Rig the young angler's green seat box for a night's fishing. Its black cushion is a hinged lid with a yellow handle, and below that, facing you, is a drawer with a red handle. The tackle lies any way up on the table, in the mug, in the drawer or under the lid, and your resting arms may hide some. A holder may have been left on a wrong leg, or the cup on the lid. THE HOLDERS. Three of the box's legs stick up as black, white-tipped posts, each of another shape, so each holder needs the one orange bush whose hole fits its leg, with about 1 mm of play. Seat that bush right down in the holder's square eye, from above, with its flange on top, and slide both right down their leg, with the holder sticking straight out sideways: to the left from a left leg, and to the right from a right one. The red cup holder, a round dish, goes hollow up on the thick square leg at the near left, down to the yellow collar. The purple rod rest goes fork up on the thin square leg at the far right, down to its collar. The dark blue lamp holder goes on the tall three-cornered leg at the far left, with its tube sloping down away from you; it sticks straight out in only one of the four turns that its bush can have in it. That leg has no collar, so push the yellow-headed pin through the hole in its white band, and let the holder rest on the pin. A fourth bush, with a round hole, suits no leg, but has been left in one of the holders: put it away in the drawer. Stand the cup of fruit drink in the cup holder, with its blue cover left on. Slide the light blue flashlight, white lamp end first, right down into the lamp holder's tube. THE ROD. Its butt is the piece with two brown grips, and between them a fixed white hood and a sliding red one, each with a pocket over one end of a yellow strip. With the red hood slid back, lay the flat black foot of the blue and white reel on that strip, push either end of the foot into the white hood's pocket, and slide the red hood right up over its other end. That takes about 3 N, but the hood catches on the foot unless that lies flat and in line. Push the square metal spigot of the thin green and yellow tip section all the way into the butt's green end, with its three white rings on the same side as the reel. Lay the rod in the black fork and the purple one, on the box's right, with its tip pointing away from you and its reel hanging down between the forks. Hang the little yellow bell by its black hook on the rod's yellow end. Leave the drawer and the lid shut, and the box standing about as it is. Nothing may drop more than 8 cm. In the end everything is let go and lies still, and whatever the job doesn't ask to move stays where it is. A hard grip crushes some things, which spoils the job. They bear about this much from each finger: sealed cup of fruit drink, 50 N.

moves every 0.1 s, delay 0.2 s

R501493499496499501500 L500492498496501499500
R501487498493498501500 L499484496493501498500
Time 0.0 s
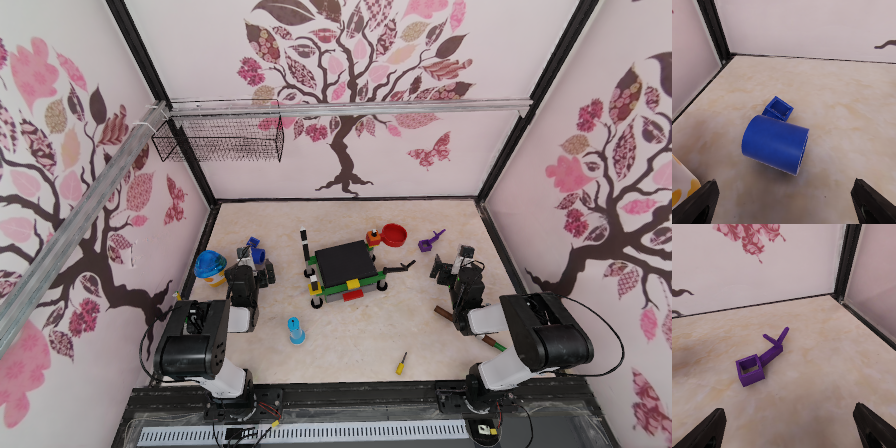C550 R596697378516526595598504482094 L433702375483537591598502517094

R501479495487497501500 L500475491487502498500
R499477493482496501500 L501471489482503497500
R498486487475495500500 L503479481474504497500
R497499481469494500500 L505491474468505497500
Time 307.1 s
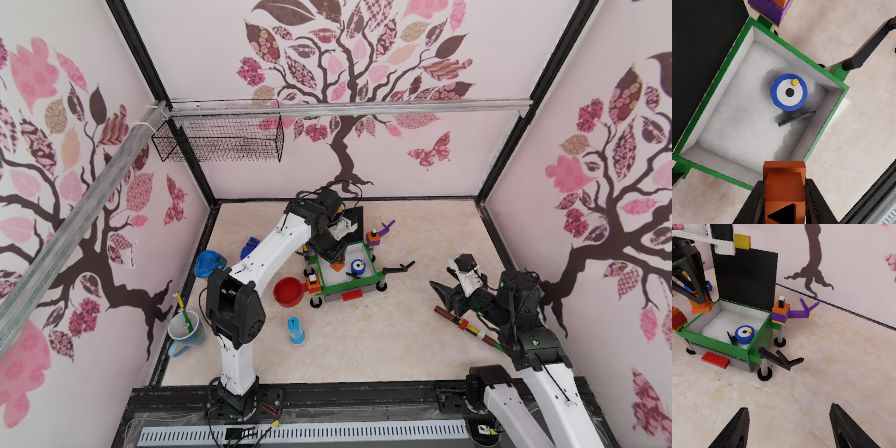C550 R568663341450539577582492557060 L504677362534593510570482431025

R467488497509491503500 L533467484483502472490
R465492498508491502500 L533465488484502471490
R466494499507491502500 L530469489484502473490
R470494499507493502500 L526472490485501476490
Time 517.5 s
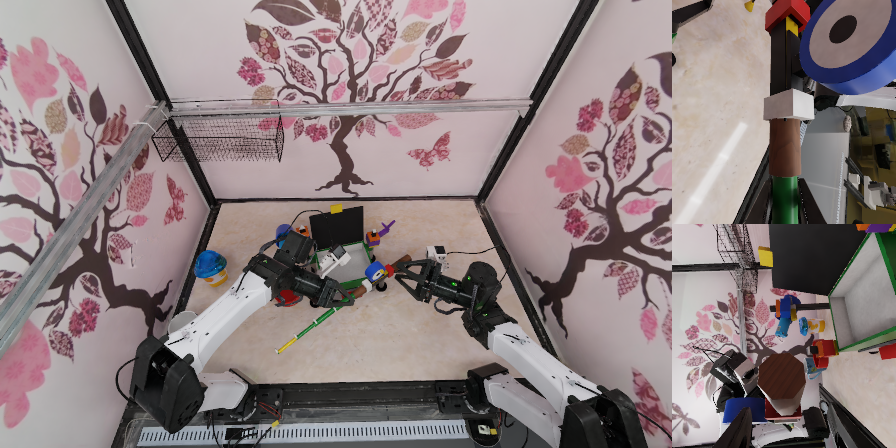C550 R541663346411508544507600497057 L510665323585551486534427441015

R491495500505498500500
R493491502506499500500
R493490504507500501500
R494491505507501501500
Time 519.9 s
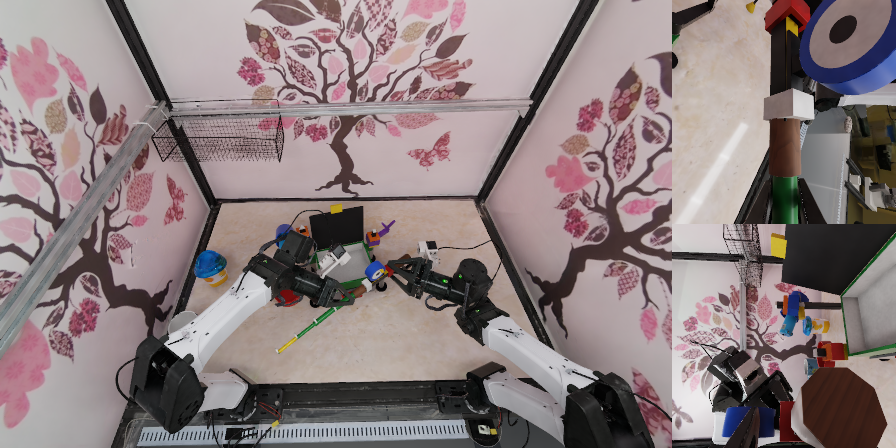C550 R535661346410506544508600504046 L510665324585551487534427441015

R502510501497508500500
R503510502496508500500
R503510501496506500500
R504510500496505500500
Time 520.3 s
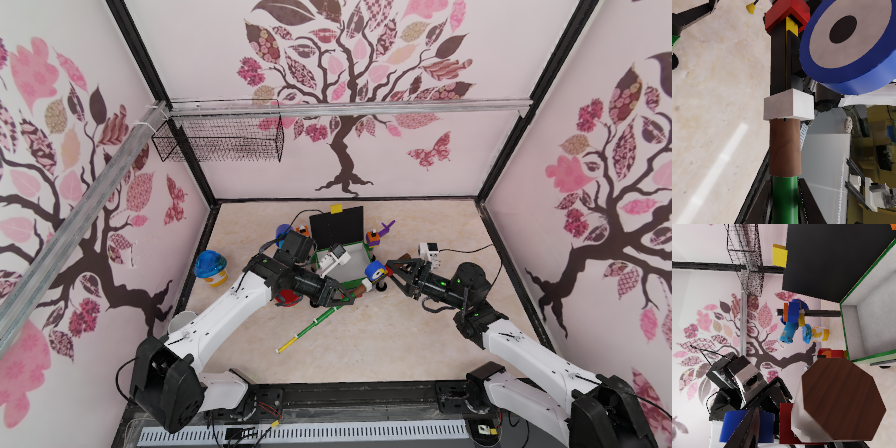C550 R535660347413505549508600504046 L510665324585551487534427441015

R504510499496503500500
R503510498496502500500
R502511497496501500500
R502509497496501500500
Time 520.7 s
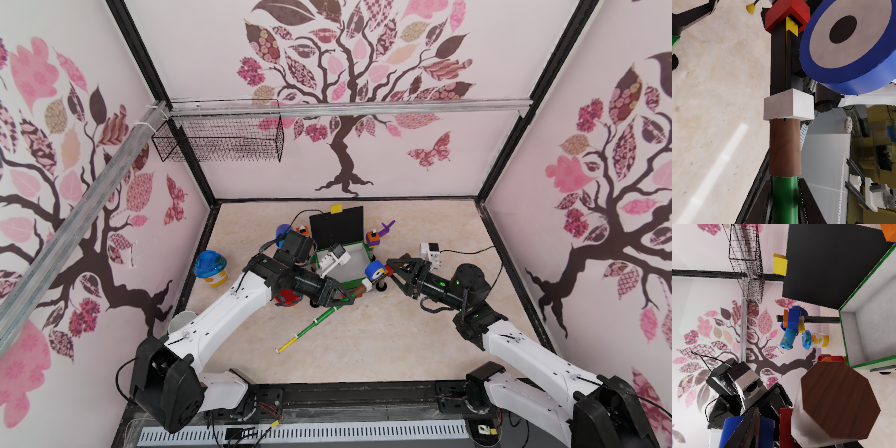C550 R535660348415505553509600504046 L510665324585551487534427441015

R501507498
R500503499
R499503499
R499502499
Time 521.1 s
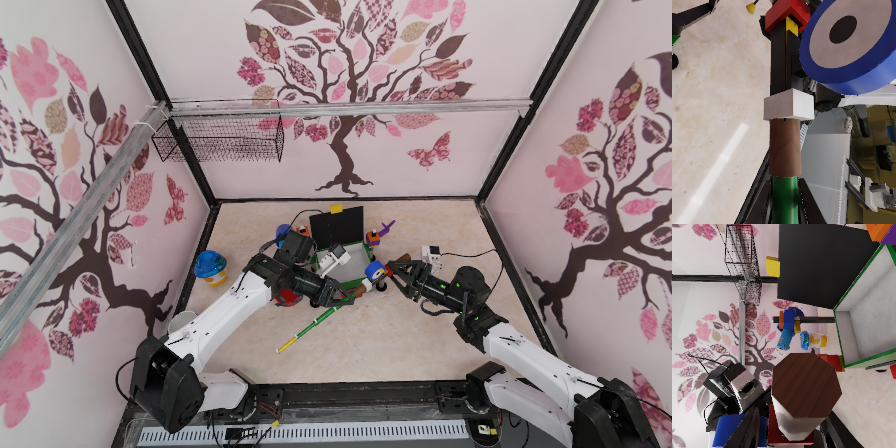C550 R536662347416506554508600501046 L510665324585551487535427441015

R500502499
hold
hold
hold
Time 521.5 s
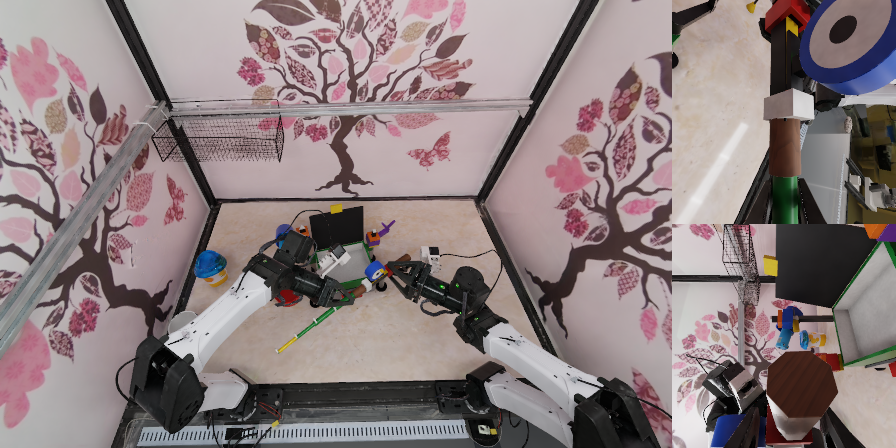C550 R535663347416507554509600500046 L510665324585551487535427441015

hold
hold
R500500500501500500475
R500500500501500500475
R500499501501500500486
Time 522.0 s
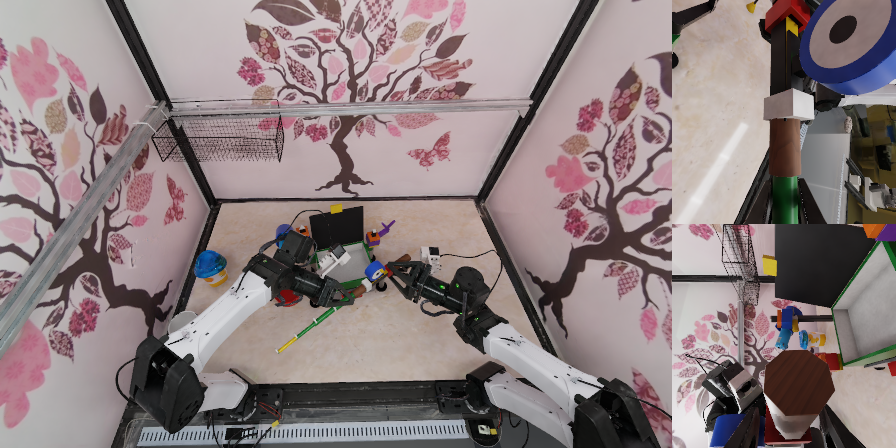C550 R535663347416507554509600500040 L510665324585551487535427441015

R500500501500500500493
R500500501500500500493
R500500500500499500493
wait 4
R497499498
R494499497
R494499496
R492499495501500500490
R490498494
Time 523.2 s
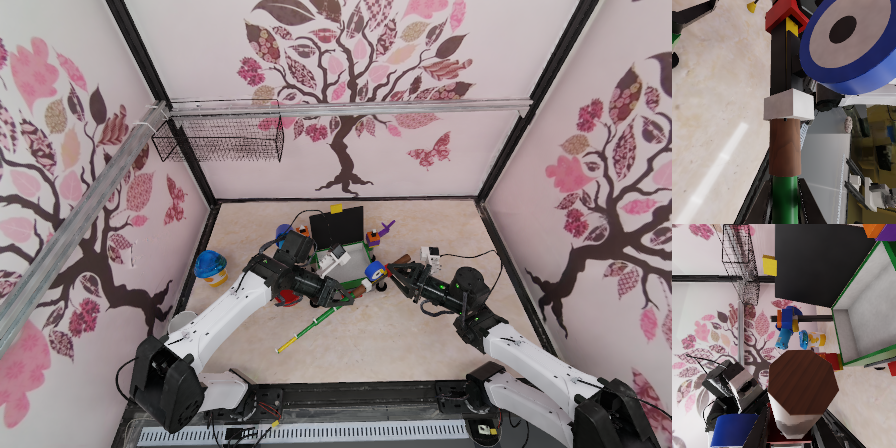C550 R535663347416507554509600500028 L510665324585551487535427441015

R491498494501500500504
R492498495
R492497495502501501490
R493497495
